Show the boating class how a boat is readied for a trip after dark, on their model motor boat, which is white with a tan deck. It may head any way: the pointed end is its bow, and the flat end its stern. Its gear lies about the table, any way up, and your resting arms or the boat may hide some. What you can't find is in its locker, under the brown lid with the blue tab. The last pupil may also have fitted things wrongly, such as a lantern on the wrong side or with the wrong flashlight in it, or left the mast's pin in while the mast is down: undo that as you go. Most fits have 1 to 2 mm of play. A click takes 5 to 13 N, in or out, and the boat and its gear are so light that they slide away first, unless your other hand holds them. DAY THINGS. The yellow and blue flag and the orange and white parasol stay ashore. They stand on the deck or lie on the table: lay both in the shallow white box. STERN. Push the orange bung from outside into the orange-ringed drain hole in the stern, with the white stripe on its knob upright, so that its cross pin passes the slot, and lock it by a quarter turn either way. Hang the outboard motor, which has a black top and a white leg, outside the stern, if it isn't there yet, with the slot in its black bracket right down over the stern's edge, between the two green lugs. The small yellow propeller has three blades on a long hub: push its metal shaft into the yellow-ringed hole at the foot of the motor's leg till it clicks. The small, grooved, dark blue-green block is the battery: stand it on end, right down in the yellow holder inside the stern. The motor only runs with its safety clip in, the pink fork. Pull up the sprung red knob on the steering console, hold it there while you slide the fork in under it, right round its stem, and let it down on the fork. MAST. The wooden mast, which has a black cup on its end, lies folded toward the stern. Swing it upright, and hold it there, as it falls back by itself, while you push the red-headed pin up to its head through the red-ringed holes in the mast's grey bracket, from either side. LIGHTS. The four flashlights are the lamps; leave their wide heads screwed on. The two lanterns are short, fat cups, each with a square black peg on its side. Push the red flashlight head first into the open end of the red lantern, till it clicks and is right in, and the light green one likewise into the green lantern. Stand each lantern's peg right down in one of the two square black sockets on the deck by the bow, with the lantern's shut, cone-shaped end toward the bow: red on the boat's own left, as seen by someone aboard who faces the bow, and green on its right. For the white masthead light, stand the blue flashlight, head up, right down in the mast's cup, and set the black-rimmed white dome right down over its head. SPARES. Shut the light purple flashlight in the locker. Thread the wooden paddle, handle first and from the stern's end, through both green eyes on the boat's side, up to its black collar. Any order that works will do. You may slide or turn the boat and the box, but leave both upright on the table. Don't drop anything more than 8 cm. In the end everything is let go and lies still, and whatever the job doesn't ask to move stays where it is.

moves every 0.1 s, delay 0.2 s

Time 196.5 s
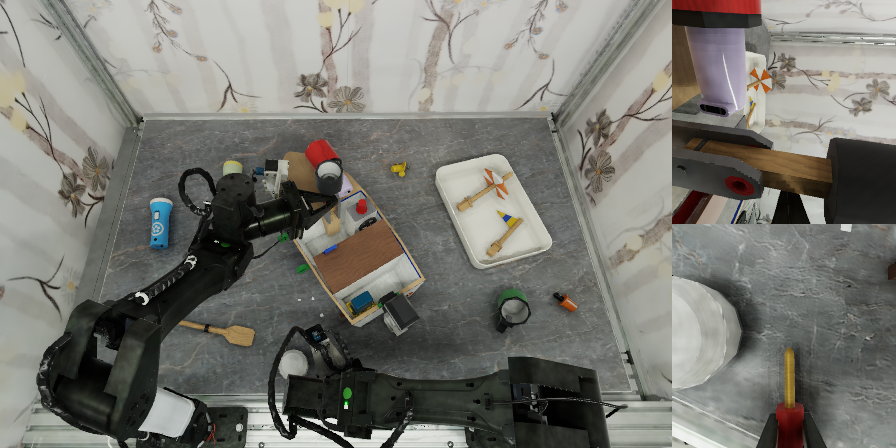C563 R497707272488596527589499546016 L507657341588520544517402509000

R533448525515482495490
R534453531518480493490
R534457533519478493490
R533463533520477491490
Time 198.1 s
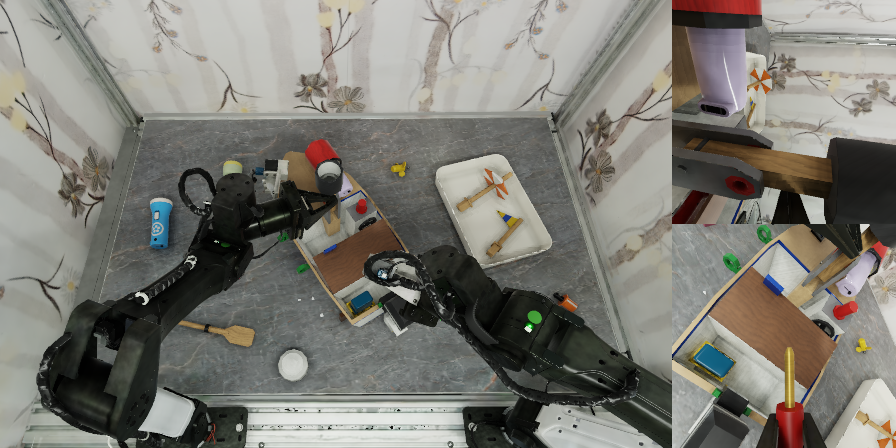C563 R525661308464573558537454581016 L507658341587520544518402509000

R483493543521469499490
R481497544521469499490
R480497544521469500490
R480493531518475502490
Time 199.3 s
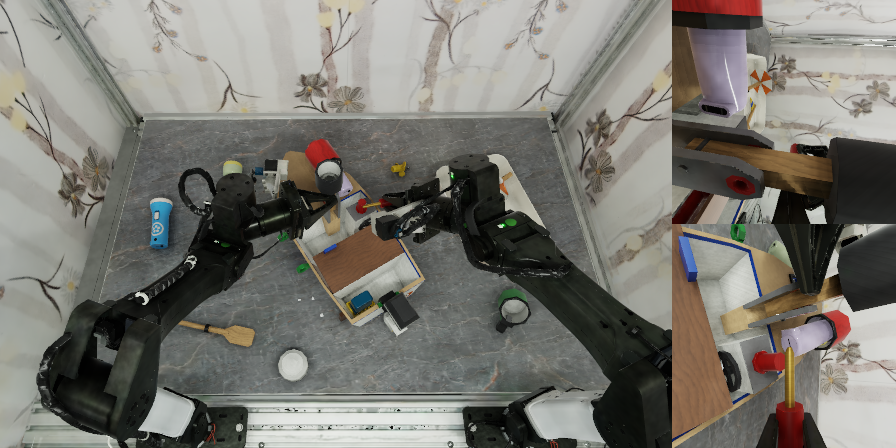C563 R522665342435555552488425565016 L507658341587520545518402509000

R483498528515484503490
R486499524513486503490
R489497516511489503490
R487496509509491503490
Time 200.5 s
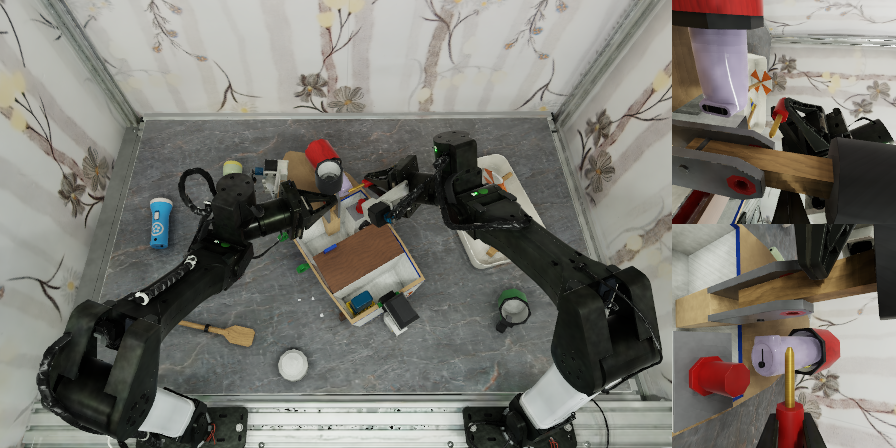C563 R516670355425548546476416548016 L507658341587520545518402509000

R490498503504496502490
R491498502504496502490
R491498502503496502490
R492500501503496502490
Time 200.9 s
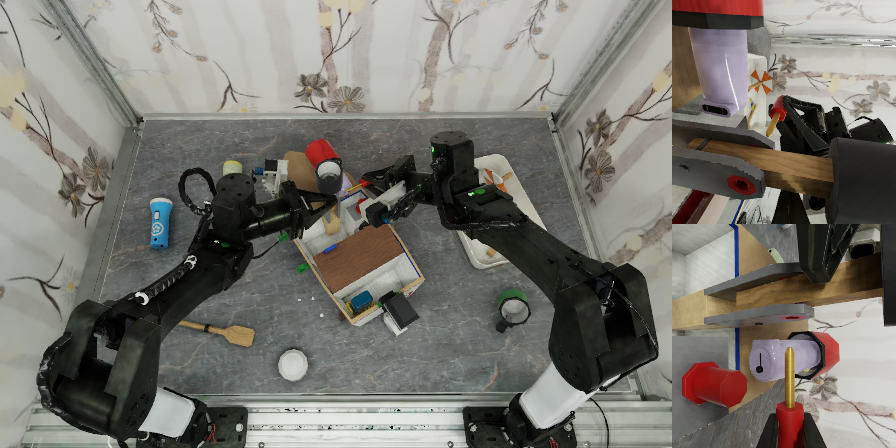C563 R515670355424547546476415547016 L507658341587520545518402509000

R493500501503497502490
R495498500502498502490
R497498500
hold
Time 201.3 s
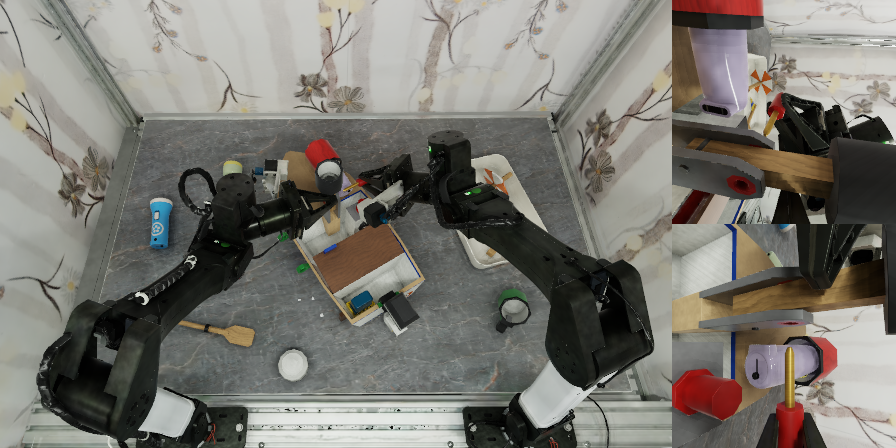C563 R513670356423545545476414544016 L507658341587520545518402509000

hold
R501503499
R501503499
R501503499
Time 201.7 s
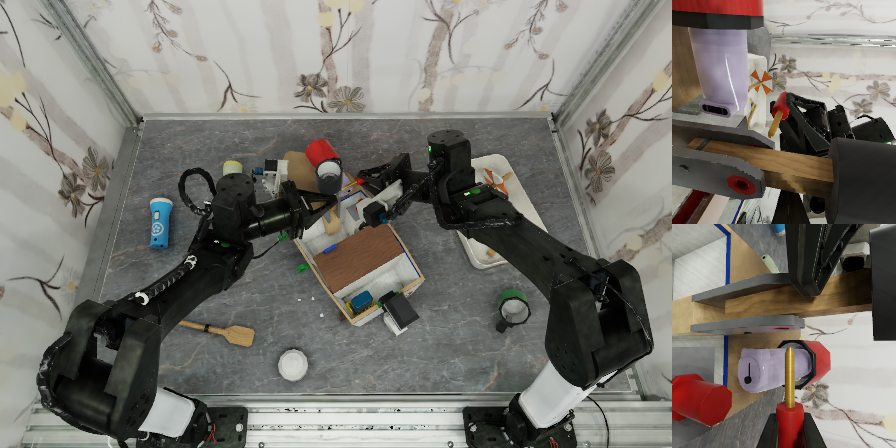C563 R512669356422543545476413543016 L507658341587520545518402509000

R501503499
R501503499
R501503499
R501503499
R499504498499501499490
R498506496499503498490
R498505496499503498490
R499503498500503498490
R502497502501503499490
R503496503501503500490
R503495502
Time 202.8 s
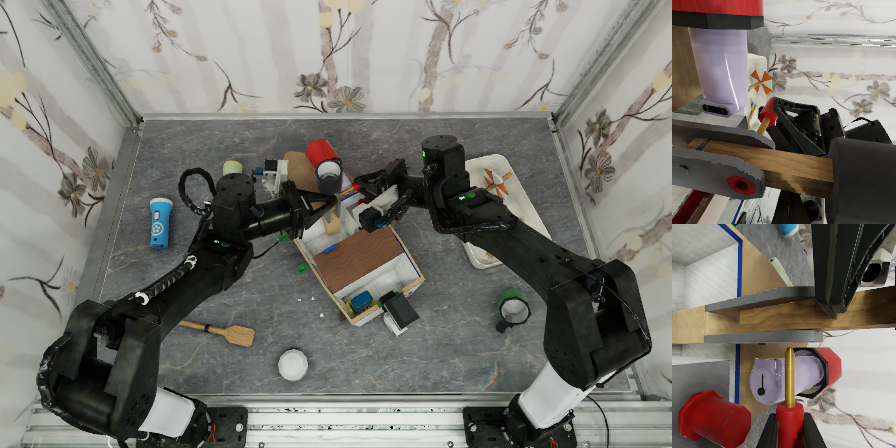C563 R511672354422545544475414544016 L507658341587520545518402509000

R503495502
R502495501
R502495501
R501494500
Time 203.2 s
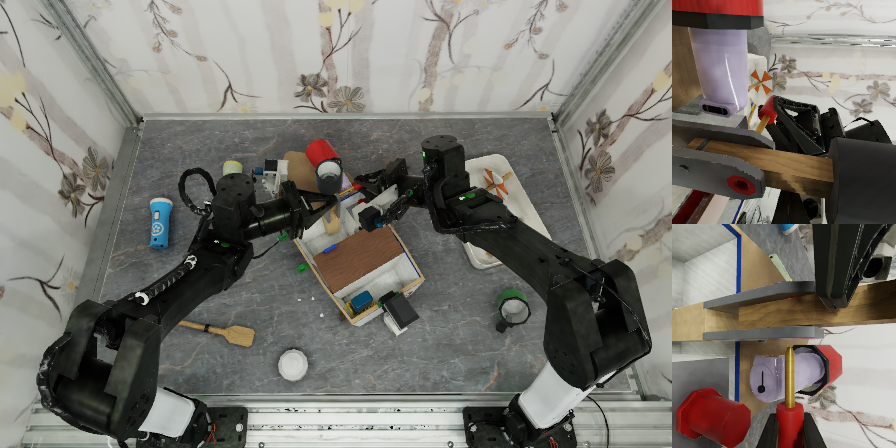C563 R511672355423546545475414545016 L507658341587520545518402509000

R501494500
R501494499
R500495499
R500497500
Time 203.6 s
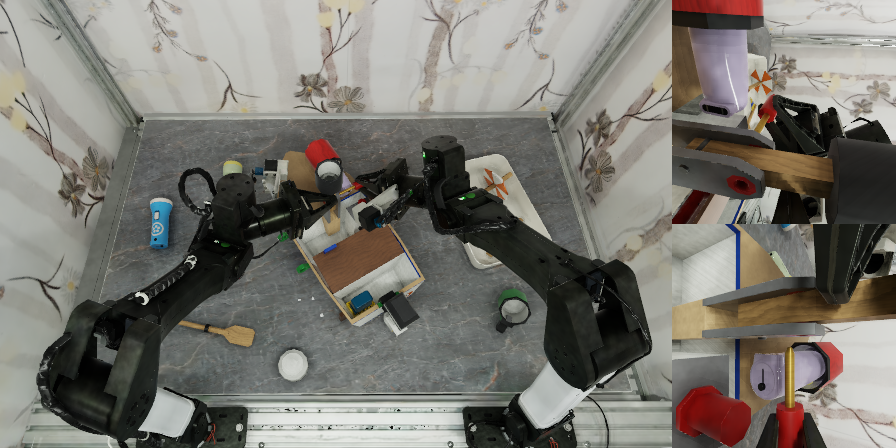C563 R511672355424546546475414545016 L507658341587520545518402509000

hold
hold
hold
R499500499
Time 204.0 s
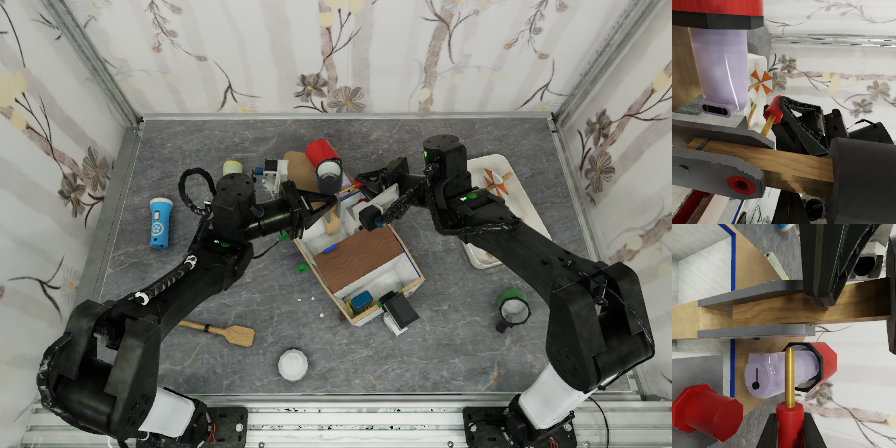C563 R511671355424545546476413544016 L507658341587520545518402509000

R498499497
R497499497500499500490
R496499496
R494500495500498500490
R493500495
R492500495
R492500495500498500490
R494500497
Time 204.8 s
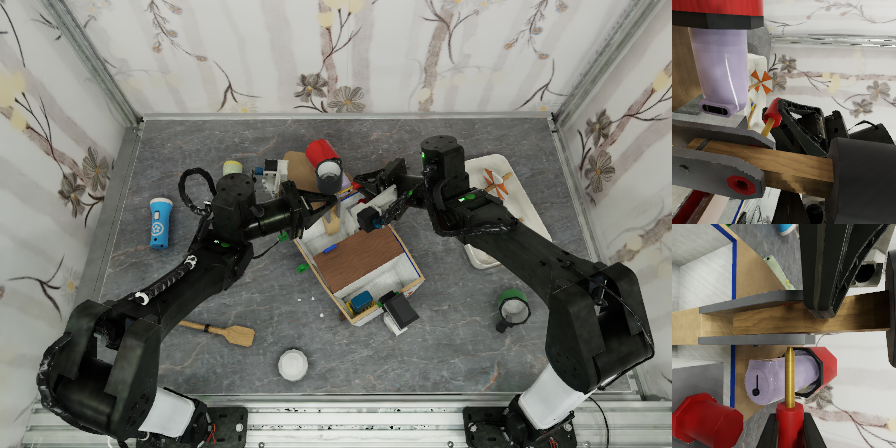C563 R510671354423545546475413544016 L507658341587520545518402509000

R496500497
R497500498
R497500498
R497500498
R497501498
R497500498
R497500498
R498501498
R498501498
hold
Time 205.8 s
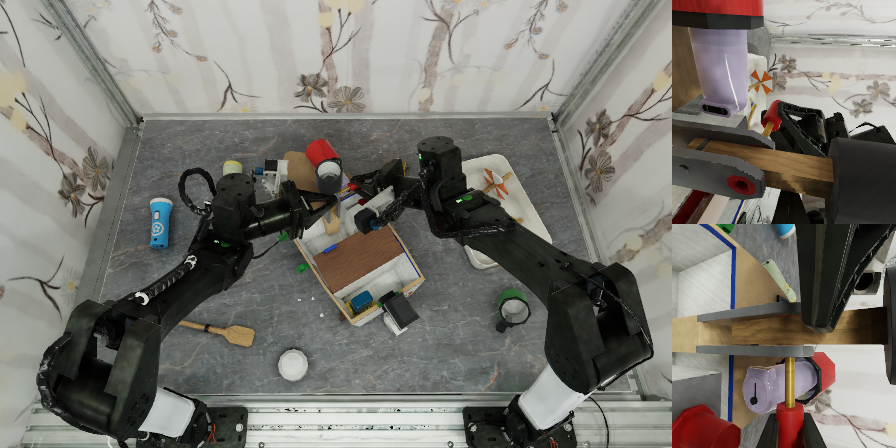C563 R509670353423544545475413543016 L507658341587520545518402509000

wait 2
R496501497
R491502495
R492502495
R492502495
R494502496
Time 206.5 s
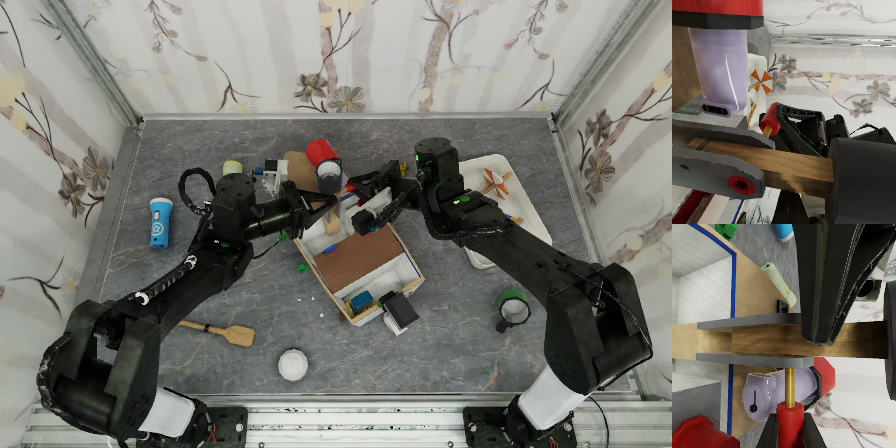C563 R507670352422544545475413543016 L507658341587520545518402509000

R493502496
R493502495
R493502495
R494502496
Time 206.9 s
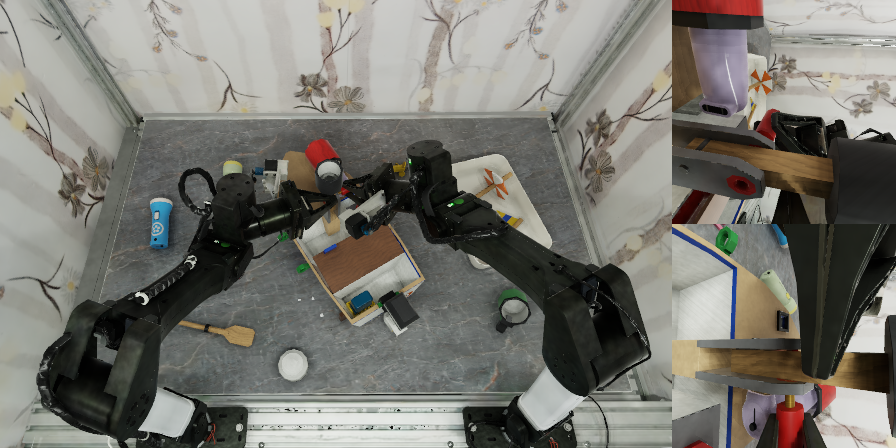C563 R504670350422545544474413543016 L507658341587520545518402509000

R496502497
R499502499
R499501499
R499501498
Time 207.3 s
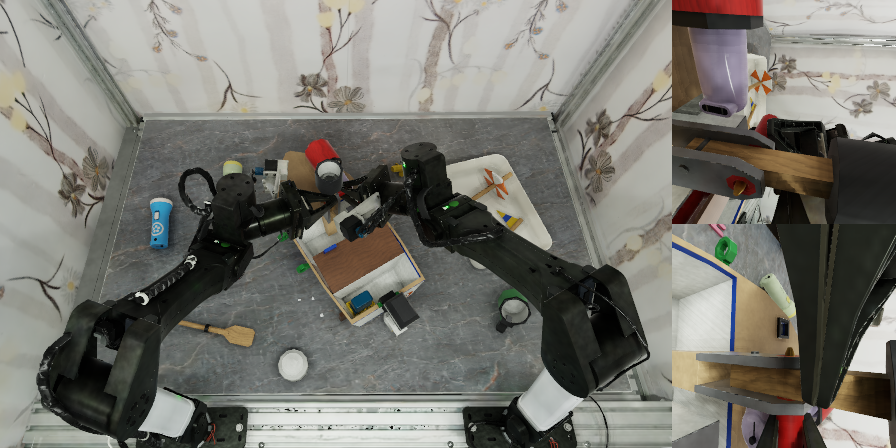C563 R502671350422545544474413543016 L507658341587520545518402509000

R500501498
R500501499
R500501499
hold
R500501499
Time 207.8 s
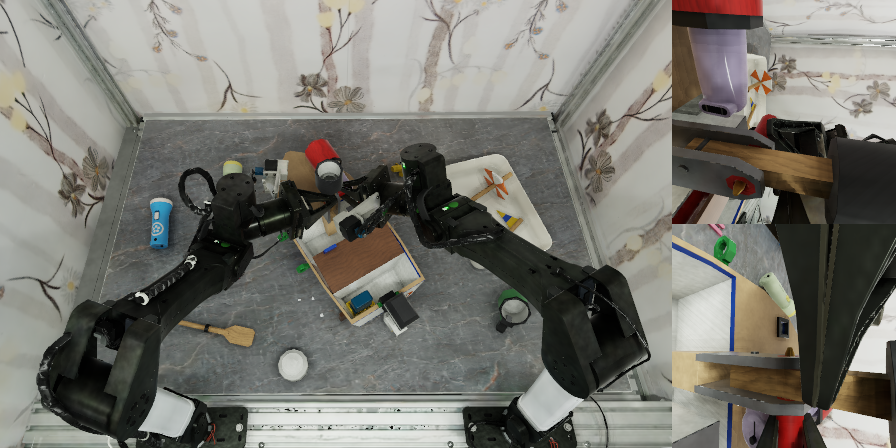C563 R502671350423545545475413543016 L507658341587520545518402509000

R500501499
R500501499
R500501499
hold
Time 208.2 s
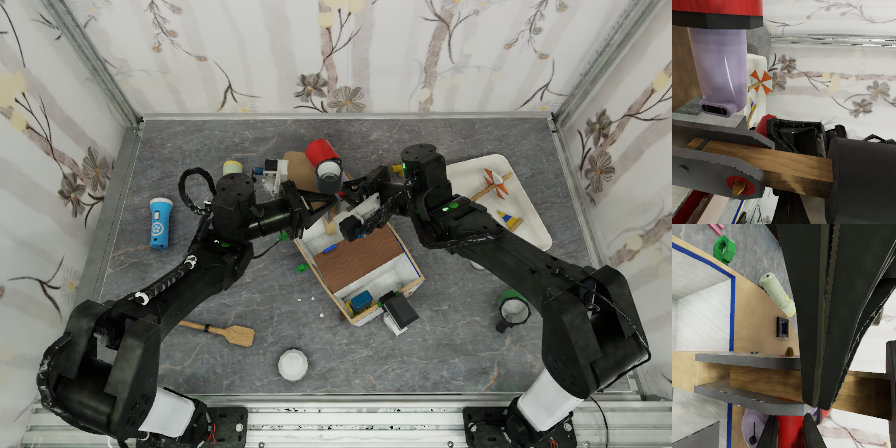C563 R502671350423545545475413543016 L507658341587520545518402509000

hold
R499501499499499500514
R500501499499499500506
hold
R502502500
R503502503
R503502503
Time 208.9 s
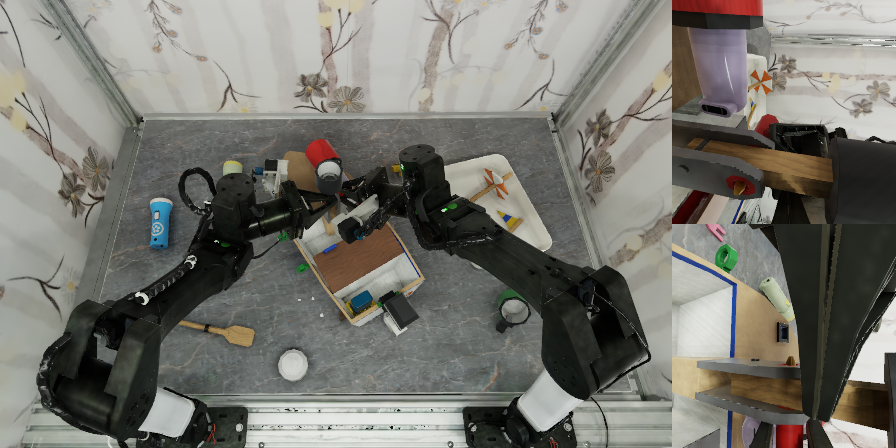C563 R501670349422544544475413543022 L507658341587520545518402509000

R503501502
R502501502
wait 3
R512495496 L489498490
R525489491500501500500 L479496480
R535484484499503500500 L473495470502503504528
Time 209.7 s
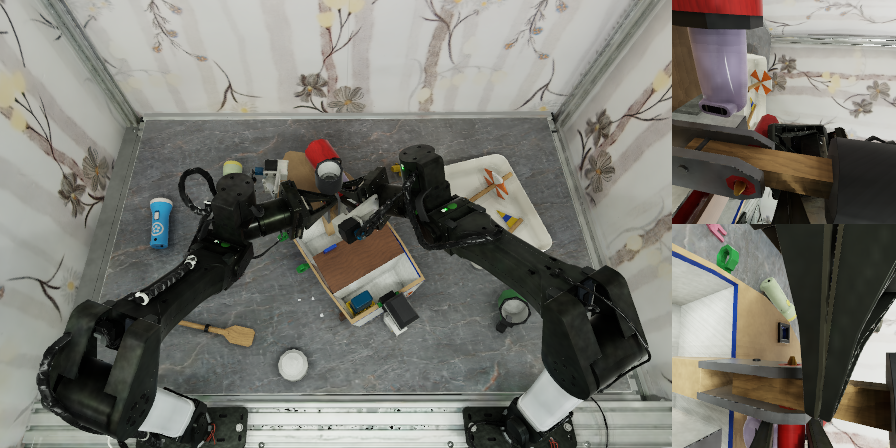C563 R502671348422545543475413543022 L507658341587520545518402509000

R539480479499505500500 L474496462504507507528
R527483483500504500500 L487504465501510508519
R524486481498506501500 L493511465501512510500
R525490478495508501500 L495519465500513513500
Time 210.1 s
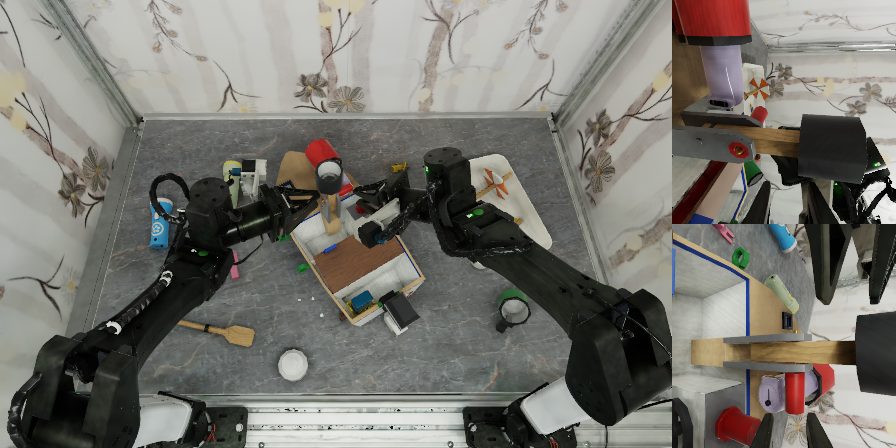C563 R511666343423545545476414546022 L498652337585519549520402503027

R529492476493511501500 L494519466500513514500
R531488475493513502500 L494514466502514514500
R533489475492516502500 L495510468503515514500
R534493475490517502500 L495509468504515514500
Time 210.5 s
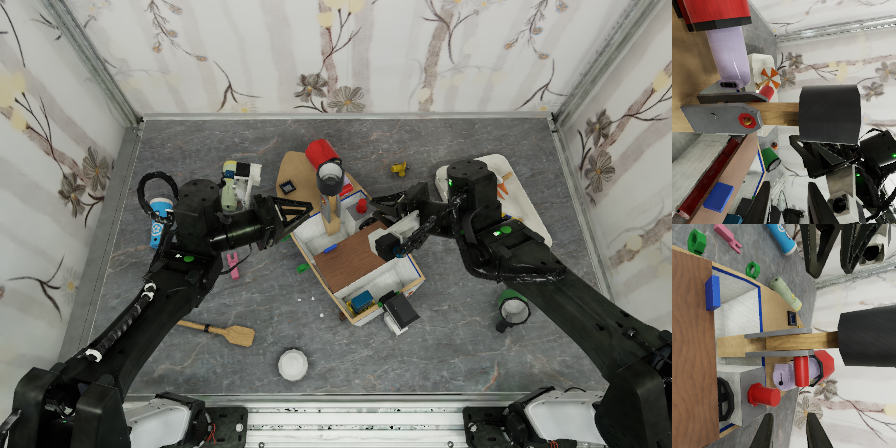C563 R518662335424546546480416551022 L495654331586526545531405496027

R535496475489518502500 L496510468504515514500
R536499475489518501500 L496512468503515514500
R536502475489518501500 L496511469503515513500
R536504474489518501500 L497511470503515513500
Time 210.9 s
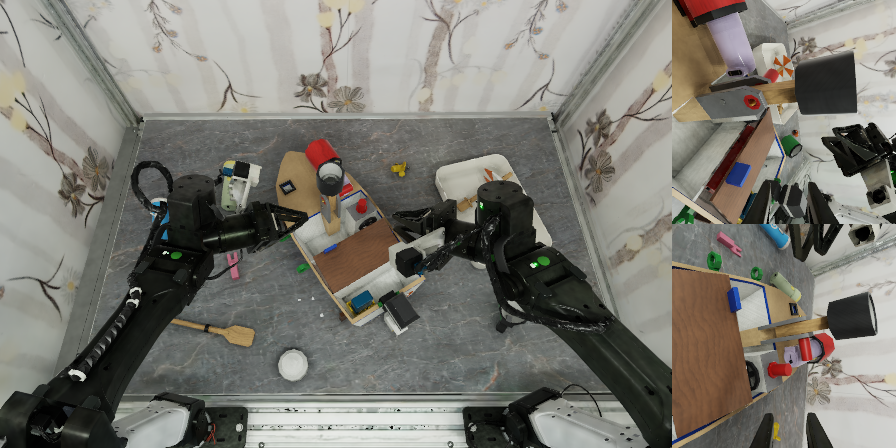C563 R527657325429547552489420559022 L493655326585535540544411485027

R537506473488518501500 L497510469504515513500
R536508473488518501500 L498509470504514513500
R537510473488518501500 L499509471504514514500
R536512472487518501500 L499510474504513514500
